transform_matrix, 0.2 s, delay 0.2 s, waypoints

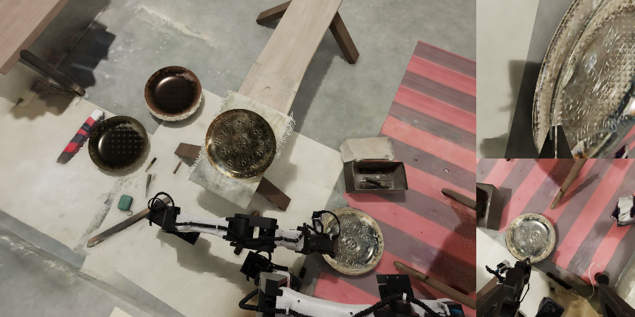R 116 -456 472, 28 -40 -87, -83 -56 -1, 94. L 208 -346 48, 27 -48 -84, 31 -78 54, 3. Camera 67 -32 1218, 24 13 -96, 47 -88 0
right matrix: 0.486 -0.828 0.279 0.116 -0.723 -0.560 -0.404 -0.456 0.491 -0.005 -0.871 0.472; gripper: 0.094
left matrix: 0.912 0.306 0.273 0.208 0.405 -0.781 -0.475 -0.346 0.068 0.544 -0.836 0.048; gripper: 0.003

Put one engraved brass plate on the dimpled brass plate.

right matrix: 0.481 -0.832 0.278 0.116 -0.726 -0.555 -0.405 -0.455 0.492 -0.007 -0.871 0.472
left matrix: 0.911 0.306 0.278 0.208 0.409 -0.760 -0.504 -0.353 0.057 0.573 -0.818 0.060; gripper: 0.015
